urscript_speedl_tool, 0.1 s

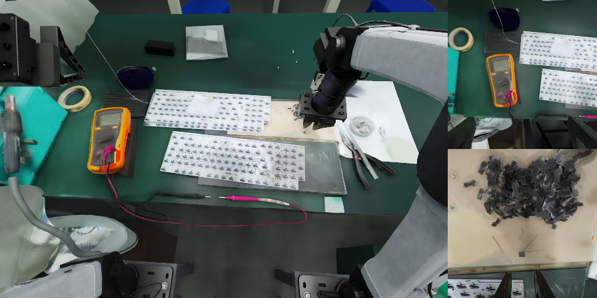R 210 479 316, -2 100 3, 98 2 -19, 24. L -262 209 237, 2 86 51, 100 0 -3, 92. Camera 530, -4 89 46, 100 4 0

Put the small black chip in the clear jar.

speedl(in_tool([0.002, -0.006, -0.001, 0.00, 0.00, 0.00]), a=5) # right
rq_move(192) # right
speedl(in_tool([0.000, 0.000, 0.000, 0.00, 0.00, 0.00]), a=5) # left
rq_move(0) # left
